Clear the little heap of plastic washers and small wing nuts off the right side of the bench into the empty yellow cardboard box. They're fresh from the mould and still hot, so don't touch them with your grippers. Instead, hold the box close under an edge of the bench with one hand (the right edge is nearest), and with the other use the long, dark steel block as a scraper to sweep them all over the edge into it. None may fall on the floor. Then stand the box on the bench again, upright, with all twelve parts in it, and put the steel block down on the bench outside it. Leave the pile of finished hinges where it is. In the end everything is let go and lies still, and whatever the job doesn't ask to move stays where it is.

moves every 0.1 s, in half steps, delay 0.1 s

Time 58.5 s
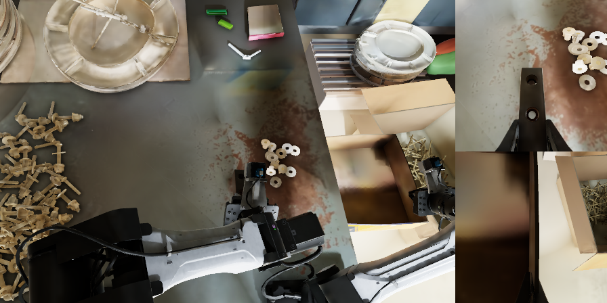C565 R650701319498587549599496511003 L524663302490572569599509506029

L500424549539456498490
L495422546538462502490
L501424547538466504490
L504424550538472504490
L495424546538478505490
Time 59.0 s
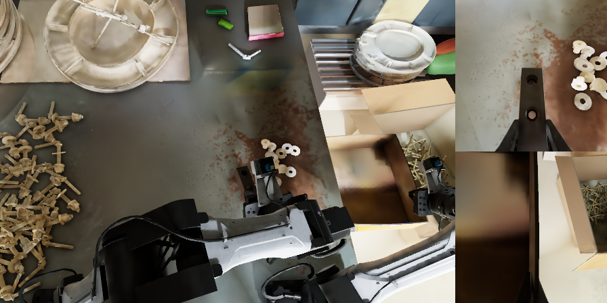C565 R650701319498587549599496511003 L528663304473571565595507531029

L493424547537480509490
L495426548535480509490
L498428549535482511490
L493428546535490509490
L484428540533496511490
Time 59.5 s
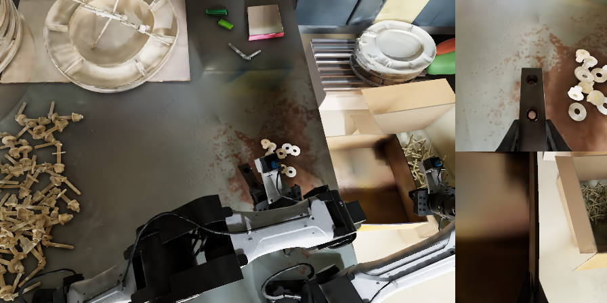C565 R650701319498587549599496511003 L531663306464570562589506544029

L480426537532500513490
L484426538531502510490
L488428538531504510490
L492428539531504510490
L492430539531504508490
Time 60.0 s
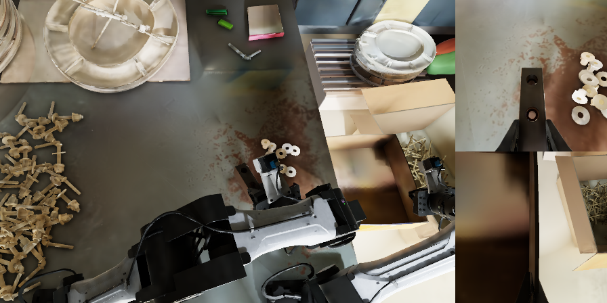C565 R650701319498587549599496511003 L530662306461569561588507547029

L495438536529506508490
L494452529527506507490
L498460522521506506490
L500464518518504504490
L501470515514504501490
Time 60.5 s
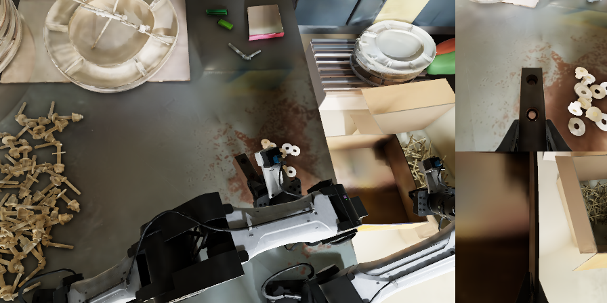C565 R650701319498587549599496511003 L529657310459562567588507547029

L504476511511502498490
L503482507509502498490
L504488503
L504494501
hold
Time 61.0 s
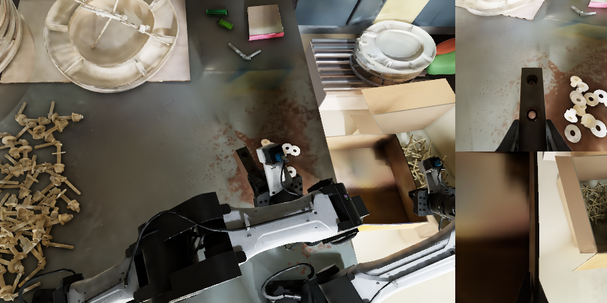C565 R650701319498587549599496511003 L529654311460558571589505546029

L502504498
L503506496
L503506496
L504516499
L504528501496500497490
L506552501
L506574501
L506592499492500500490
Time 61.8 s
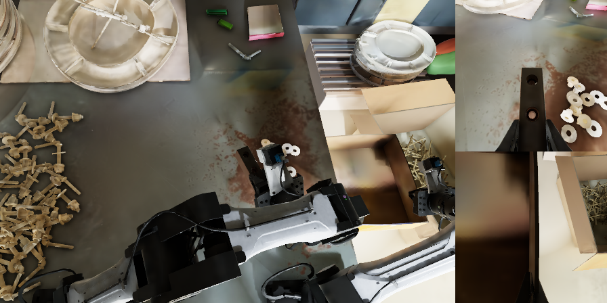C565 R650701319498587549599496511003 L530655312462558572589502546029

L508606502491500502490
L506614499487500504490
L505620497485500505490
L504612493483500505506
L508600491481500502500
